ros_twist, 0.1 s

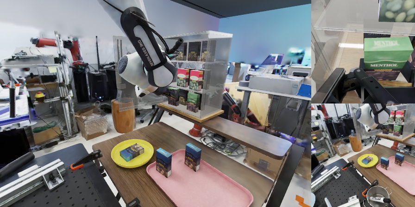R 760 171 215, 85 9 -52, 11 -99 0, 58. Camera 230 -364 427, 58 75 -32, 79 -61 0

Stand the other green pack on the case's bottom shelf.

twist: {linear: {x: 0.041, y: 0.004, z: -0.005}, angular: {x: 0.00, y: 0.00, z: 0.00}}
gripper: {position: 0.058}
